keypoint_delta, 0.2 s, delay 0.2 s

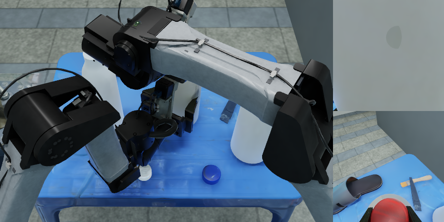R 27 485 499, 44 48 76, 86 1 -50, 39. L 24 622 493, 50 0 87, 87 -1 -50, 81. Camera 722, -1 81 58, 100 1 0

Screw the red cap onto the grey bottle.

R501499502476506509521506484 L500501499508502498486502506
